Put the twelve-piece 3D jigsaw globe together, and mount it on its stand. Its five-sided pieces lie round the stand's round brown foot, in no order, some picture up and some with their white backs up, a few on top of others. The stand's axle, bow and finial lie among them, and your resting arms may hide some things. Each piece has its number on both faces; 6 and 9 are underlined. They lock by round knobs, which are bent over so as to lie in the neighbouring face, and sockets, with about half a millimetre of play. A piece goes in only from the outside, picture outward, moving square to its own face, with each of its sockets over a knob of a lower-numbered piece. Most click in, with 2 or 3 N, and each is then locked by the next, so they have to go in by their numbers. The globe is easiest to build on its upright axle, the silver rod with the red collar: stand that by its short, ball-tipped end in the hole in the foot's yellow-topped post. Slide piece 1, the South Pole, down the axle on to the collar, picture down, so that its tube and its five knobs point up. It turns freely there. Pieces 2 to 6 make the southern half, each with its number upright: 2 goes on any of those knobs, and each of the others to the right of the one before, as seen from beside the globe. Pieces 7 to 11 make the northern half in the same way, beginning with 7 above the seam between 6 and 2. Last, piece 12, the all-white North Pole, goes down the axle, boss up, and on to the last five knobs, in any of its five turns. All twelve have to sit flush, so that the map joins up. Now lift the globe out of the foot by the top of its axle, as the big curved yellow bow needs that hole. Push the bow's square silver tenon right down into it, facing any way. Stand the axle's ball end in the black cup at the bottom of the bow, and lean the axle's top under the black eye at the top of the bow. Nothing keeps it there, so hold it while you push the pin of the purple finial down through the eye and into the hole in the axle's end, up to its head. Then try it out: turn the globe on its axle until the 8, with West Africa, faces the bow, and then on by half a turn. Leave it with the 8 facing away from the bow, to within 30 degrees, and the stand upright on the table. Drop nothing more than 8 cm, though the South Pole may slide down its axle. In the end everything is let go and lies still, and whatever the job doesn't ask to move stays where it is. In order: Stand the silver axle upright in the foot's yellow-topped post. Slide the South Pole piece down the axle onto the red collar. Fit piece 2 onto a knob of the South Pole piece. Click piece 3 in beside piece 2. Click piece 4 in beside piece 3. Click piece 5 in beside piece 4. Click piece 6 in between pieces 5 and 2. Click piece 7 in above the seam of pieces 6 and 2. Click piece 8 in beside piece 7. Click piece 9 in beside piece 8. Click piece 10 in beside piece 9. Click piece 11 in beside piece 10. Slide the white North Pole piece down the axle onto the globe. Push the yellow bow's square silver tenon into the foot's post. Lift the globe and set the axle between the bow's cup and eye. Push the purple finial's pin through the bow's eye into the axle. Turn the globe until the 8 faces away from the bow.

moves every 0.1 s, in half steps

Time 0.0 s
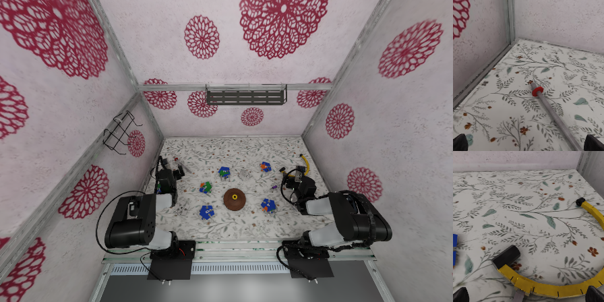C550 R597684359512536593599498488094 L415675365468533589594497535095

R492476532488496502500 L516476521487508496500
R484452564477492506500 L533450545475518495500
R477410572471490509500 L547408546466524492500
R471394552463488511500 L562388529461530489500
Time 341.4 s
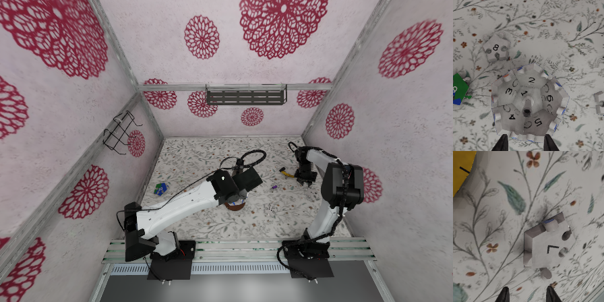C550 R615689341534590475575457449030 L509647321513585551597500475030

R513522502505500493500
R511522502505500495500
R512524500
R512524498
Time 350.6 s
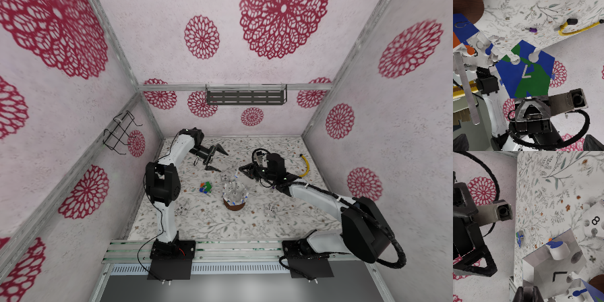C550 R514653347416536540541591505008 L496649353588544479537468588093

R483426487522488518493 L518494497483494485500
R487446494517492513493 L519494494483496487500
R492470500512496508493 L521492492485496486500
R494486503507498503493 L521484490487498486500
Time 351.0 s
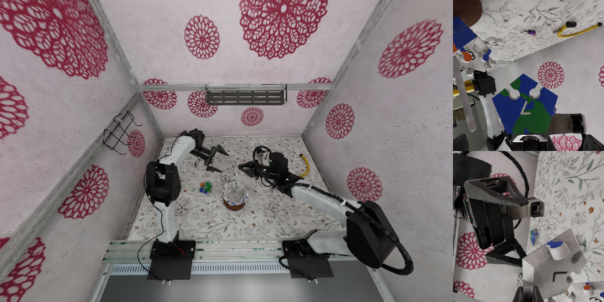C550 R513646346412528539535593513008 L497651354588543480535470589093

R497492505 L516480489487498486500
R499498504 L511474492490498488500
R501498504 L506472491490498488500
R501500504 L506472491488498488500
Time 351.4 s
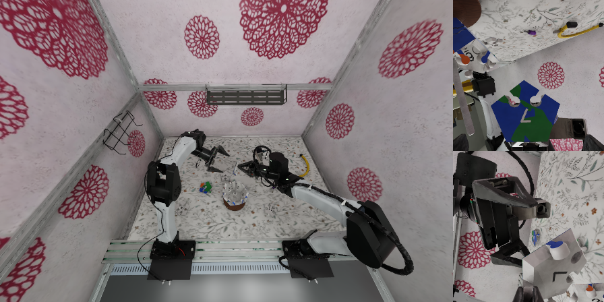C550 R512646346412526539534593515008 L498652354588542479535470589093

R501498504 L506472489488498488500
R501498504 L506476491490498490500
L504480491492498491500
L503484493495500495500
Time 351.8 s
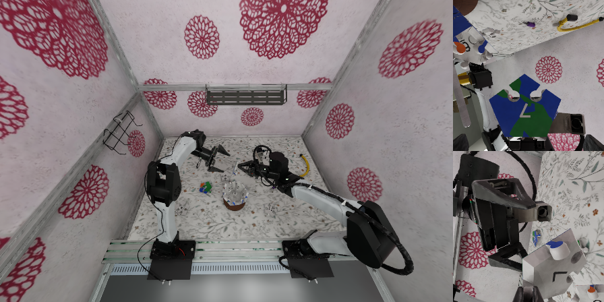C550 R512645346412526539534593515008 L499650354590538479533473590093

R500504502 L501488496
R500506502 L499492496
R500506502 L500494500
R500506502 L498496502
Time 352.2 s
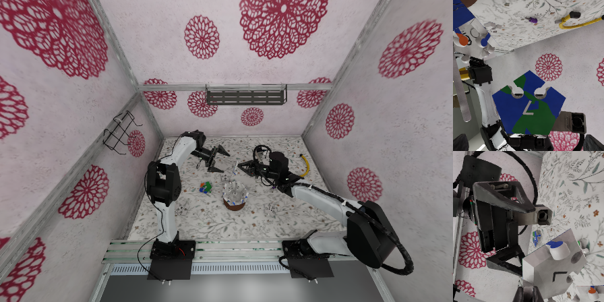C550 R512644346412525539534593516008 L499649353590536478533475591093

R500508502 L501496504
R500508500 L500498502
R500508502
R500508502
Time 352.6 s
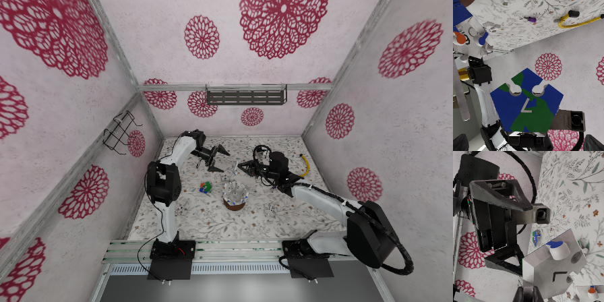C550 R512645346412526539534593516008 L499648353590536478533474591093

R500506502
R500504502
R500502500
hold
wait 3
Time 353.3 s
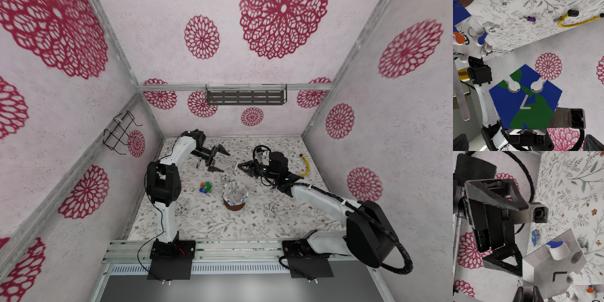C550 R512645346412526539534593515008 L499648353591536478533473591093

hold
L515514495500498500500
L529522492500496498500
L539526489
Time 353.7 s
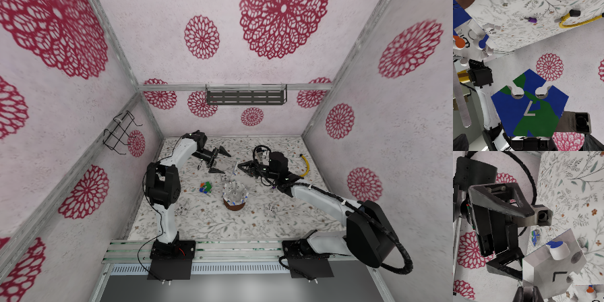C550 R512645346412526539534593515008 L501650351591536478533472590093

L529516501
L524512510
L520512510496494499500
L521514504496496499500
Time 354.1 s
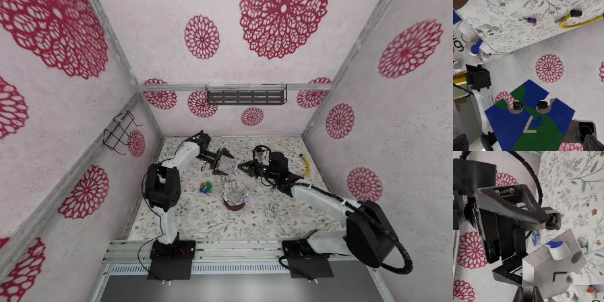C550 R512645346412526539534593515008 L506652350591536479532472590093

L516510501
L514508501
L513508502
L512506500
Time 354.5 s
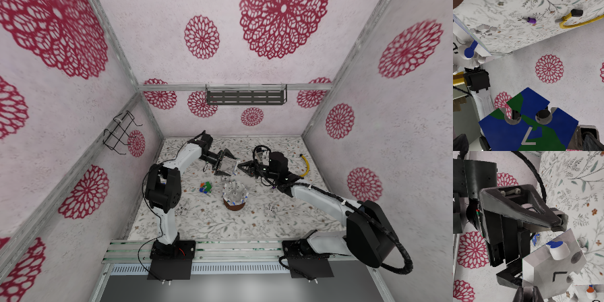C550 R512645346412526539534593515008 L508653350591536479532472590093

L514508499
L514508501
L511508502
L505508503
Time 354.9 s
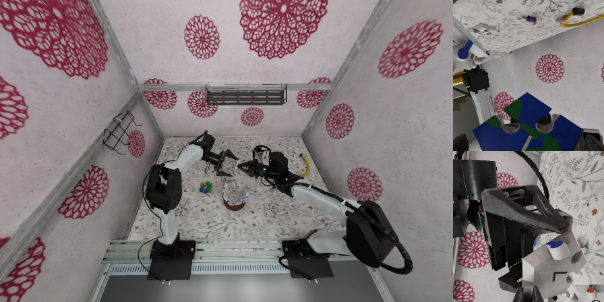C550 R512645346412526539534593515008 L510654349591535479532472590093

L501506504
L498506502
L498506502
L498506502
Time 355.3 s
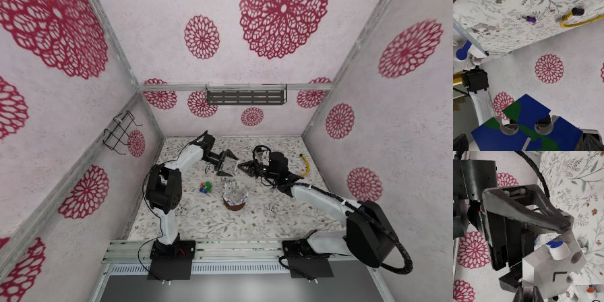C550 R512645346412526539534593515008 L510654350591535479532472591093

L498506502
L498504502
hold
hold
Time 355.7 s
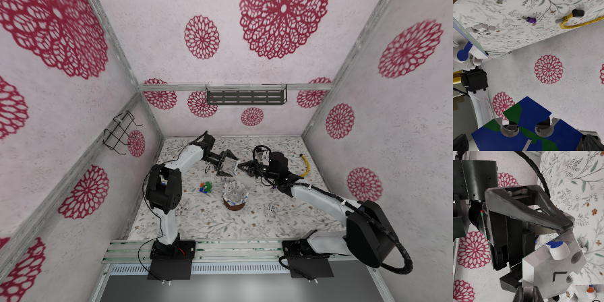C550 R512645346412526539534593515008 L510654350591535479531473591093

hold
L500502500500498500460
L500502500500500500460
L500500500500500500460
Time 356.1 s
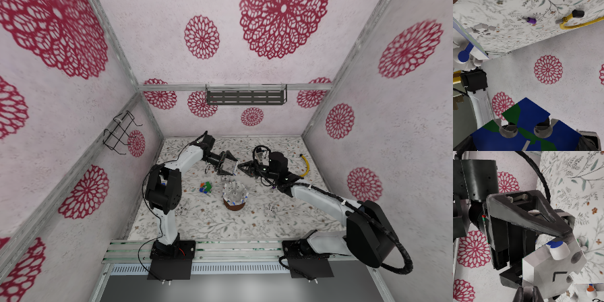C550 R512645346411527538534593515008 L510654350591535479531474591079

L500500502500500502460
L500500502500500502460
hold
hold
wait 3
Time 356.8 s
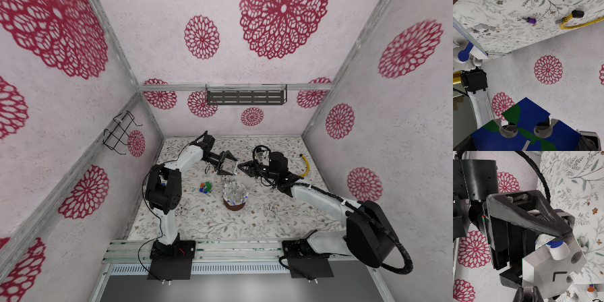C550 R512645346411526538534593515008 L510654350591536479531474591079

hold
hold
hold
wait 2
R502502502498502500515
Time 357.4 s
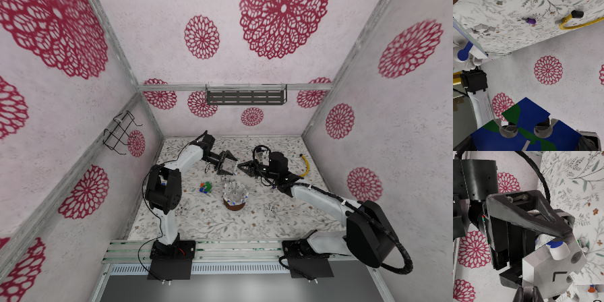C550 R512645346411526538534593515009 L510654350591536480531473591079

R502502502498502500515
R502502500498502500512
hold
hold
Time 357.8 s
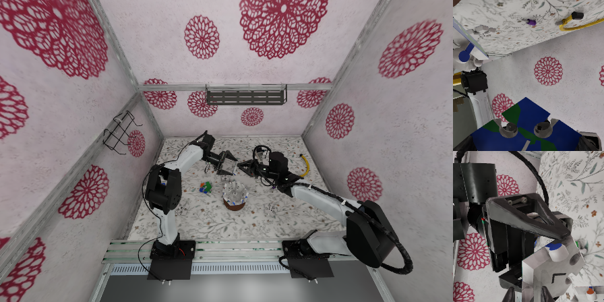C550 R512645346412526540535593515022 L510654350591537480531474591079

hold
R515498493
R530494488
R541492482
